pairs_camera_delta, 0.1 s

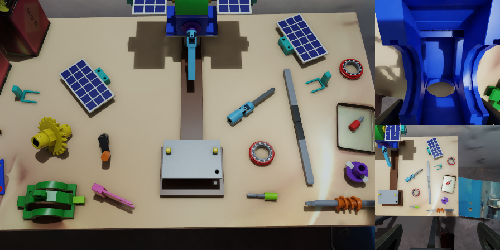R 346 -94 449, -1 -8 100, 100 -2 1, 94. L -497 148 799, -3 27 96, 97 -21 9, 94. Camera 856, -1 -41 -91

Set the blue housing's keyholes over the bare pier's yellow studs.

L: position x=+1 y=-6 z=+3 rotation rx=+0.9 ry=-0.4 rz=+0.1
